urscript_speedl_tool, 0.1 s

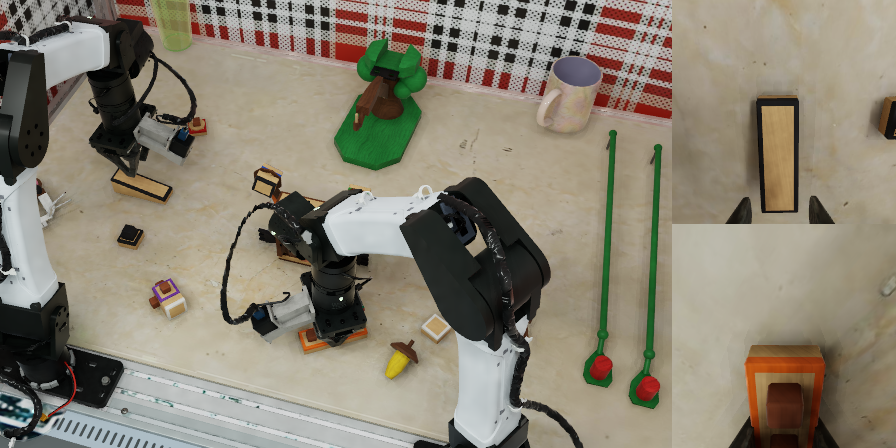R 0 936 576, -1 100 0, -30 0 95, 30. L -321 880 858, 1 100 0, -30 1 -95, 36. Camera 952, 0 77 64, 100 0 0

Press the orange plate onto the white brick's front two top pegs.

speedl(in_tool([0.001, -0.003, -0.026, -0.07, -0.06, -0.08]), a=5) # right
rq_move(255) # right
speedl(in_tool([0.087, 0.086, -0.149, 0.19, 0.18, -0.44]), a=5) # left
rq_move(160) # left
